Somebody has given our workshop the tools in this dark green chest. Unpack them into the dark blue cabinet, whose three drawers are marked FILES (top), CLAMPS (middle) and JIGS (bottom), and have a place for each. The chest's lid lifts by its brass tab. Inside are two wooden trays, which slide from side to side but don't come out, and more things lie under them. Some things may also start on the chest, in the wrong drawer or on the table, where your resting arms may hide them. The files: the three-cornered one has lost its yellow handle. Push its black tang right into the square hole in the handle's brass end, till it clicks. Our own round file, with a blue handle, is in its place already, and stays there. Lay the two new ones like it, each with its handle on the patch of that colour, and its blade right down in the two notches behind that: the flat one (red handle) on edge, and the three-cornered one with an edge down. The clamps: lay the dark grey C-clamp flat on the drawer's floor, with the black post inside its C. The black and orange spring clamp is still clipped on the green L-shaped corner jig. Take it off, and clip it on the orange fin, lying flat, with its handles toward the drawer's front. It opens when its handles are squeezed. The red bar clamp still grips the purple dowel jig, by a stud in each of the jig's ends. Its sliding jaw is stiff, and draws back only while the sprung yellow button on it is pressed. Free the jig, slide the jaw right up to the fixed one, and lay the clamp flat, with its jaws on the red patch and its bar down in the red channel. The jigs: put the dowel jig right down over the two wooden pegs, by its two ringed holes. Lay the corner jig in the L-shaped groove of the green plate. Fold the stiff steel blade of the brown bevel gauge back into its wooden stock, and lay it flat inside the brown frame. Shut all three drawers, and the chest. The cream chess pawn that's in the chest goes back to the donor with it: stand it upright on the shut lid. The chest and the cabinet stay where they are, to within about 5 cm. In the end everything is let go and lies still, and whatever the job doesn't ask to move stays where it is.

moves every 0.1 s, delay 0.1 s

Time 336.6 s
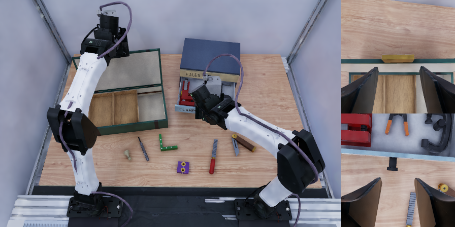C559 R534714380510566574600494493049 L443677430487559580599502515059

R492501504534508503500 L499503515504502499500
R496504517526508505500 L500504513503502499500
R500511520519507504500 L500506512502502499500
R498519517514504503500 L501506510
R497523515511503502500 L501504508501503499500
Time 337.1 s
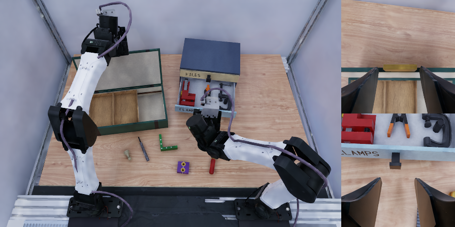C559 R532720377513540591599496488049 L442678433486557581599502516059

R497520515509502502500 L501502507501502499500
R496515516508502502500 L501501506501502499500
R497507516507501502500 L502500506
R500504516505502502500 L502500505
R502502513503502501500 L501500505
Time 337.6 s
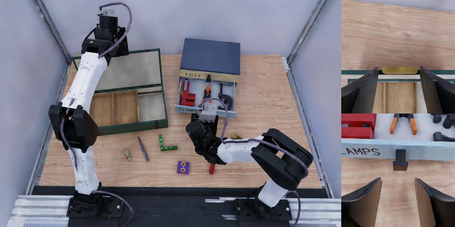C559 R531728380513534593599498487049 L442679434487558581599501515059

R502503511 L501500503
R501504508 L501499502
R500504506
R499504505
R499503505 L500498499
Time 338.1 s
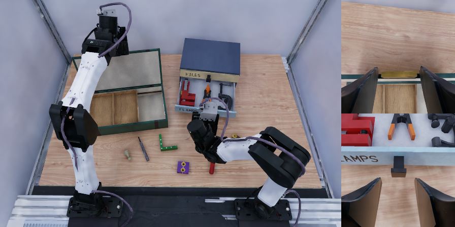C559 R532728382514532594599499486049 L442680436488557581599501514059

R500504505 L500498499
R500504505 L500498499
R499503504 L500498499
R498500503 L500498499
R497497503 L500498499
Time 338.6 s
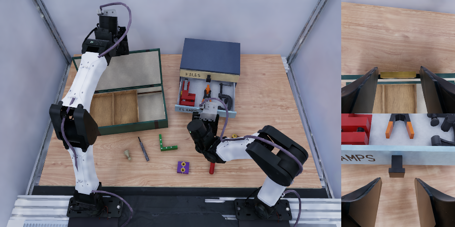C559 R533730383515533593599497485049 L442679436489557581599500514059

R497496503
R497496503
R497497502
R497498501
hold
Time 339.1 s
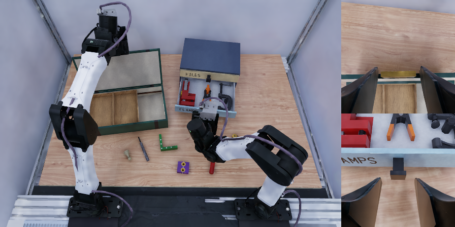C559 R532729384514532594599498485049 L442679436489557581599501514059

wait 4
L500500500501500500495
L500500500501500500495
L500500500501500500492
L500500500500500500492
L500500500500500500492
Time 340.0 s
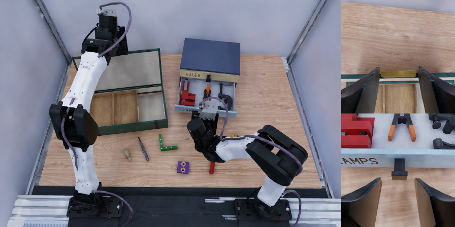C559 R532729384514532594599499486049 L442679435489557581599501514053

L500500500500500500492
L500500500500500500492
L500500500500500500492
L500500500500500500492
L500500500500500500495
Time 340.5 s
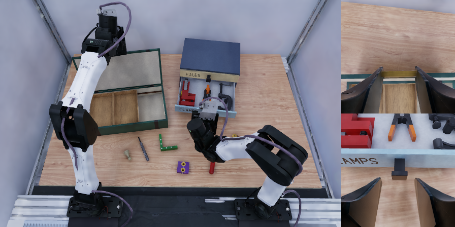C559 R532729384514532594599499486049 L442679435488557581599501514044

L500500500500500500495
R501500503 L501499493501500500506
R501501506 L502498486
R502501510 L504498471502500500500
R504502515 L504497457501500500500
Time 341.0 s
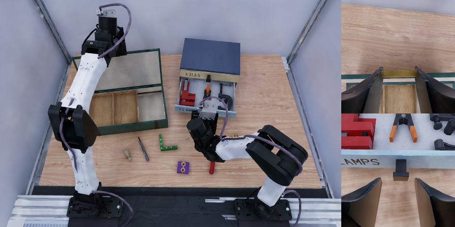C559 R531729384513532594599499486049 L442679435489555583599500513044

R505502513 L503498457
R504501515 L504502453499499500500
R503499517 L504505454
R503498518 L504506454500498500500
R504498522 L504510451498497500500
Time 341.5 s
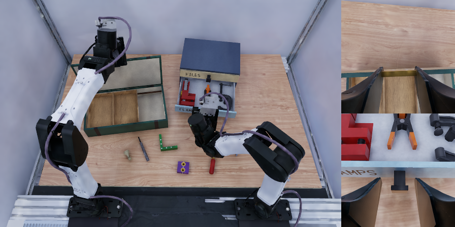C559 R533730389514533593599498485049 L444678421490551586599500511044

R504499524 L504514452499497500500
R504498524 L504514458500497500500
R504498528 L504518456
R504497530 L504521458500497500500
R504497529 L504521462
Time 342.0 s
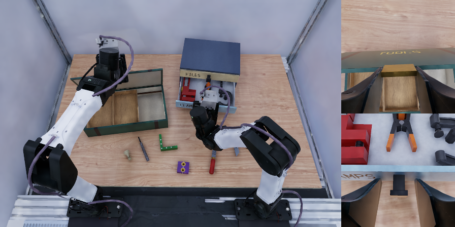C559 R534730396515534593599498485049 L446682406490548587599501511044

R504496530503499501500 L504526461500497500500
R504496530503499501500 L504529463
R504496528 L503528467500498500500
R504496531 L503533467500498500500
R504496532 L503535470
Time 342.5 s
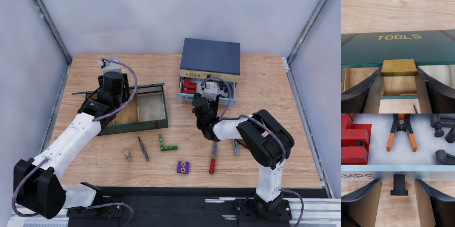C559 R535730406515534593599498485049 L448690392489546588599500512044

R504496529 L503534473500498500500
R504496530 L503539474500498500500
R504496530 L502541477
R504496528 L502541479500498500500
R504497528 L502545481
